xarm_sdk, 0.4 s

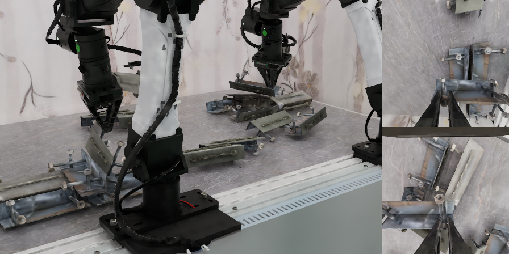R 420 -305 96, 18 -21 -96, -89 -44 -7, 12. L 235 303 115, 7 -14 -99, -99 13 -9, 14. Camera -628 649 401, 80 -51 -30, -54 -84 0
right.set_servo_cartesian([419.5, -304.8, 96.0, -175.6, -15.3, -64.7])
right.set_gripper_position(110)
left.set_servo_cartesian([235.0, 303.0, 115.2, -175.1, -7.5, -98.0])
left.set_gripper_position(126)

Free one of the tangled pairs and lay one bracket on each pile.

right.set_servo_cartesian([419.8, -315.7, 78.1, -178.4, -17.5, -64.9])
right.set_gripper_position(0)
left.set_servo_cartesian([217.4, 300.1, 102.4, -180.1, -9.5, -96.8])
left.set_gripper_position(0)
